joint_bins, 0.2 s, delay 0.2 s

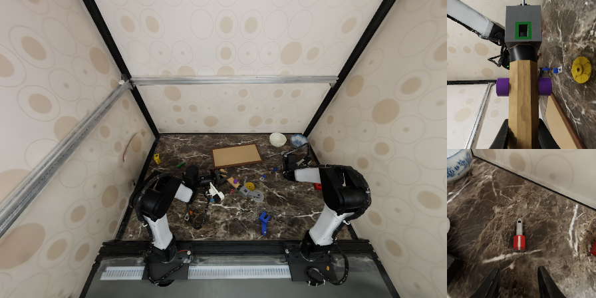R joints 5 108 49 1 43 47, 392 -389 36, 44 -65 -62, -83 -55 -1, 38. L joints -21 108 31 71 59 96, 298 37 141, 17 -98 -5, -1 5 -100, 28. Camera -55 64 799, 63 -1 -77, -1 -100 0

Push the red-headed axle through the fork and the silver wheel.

127 129 128 129 128 127 101 128 128 128 128 128 128 0
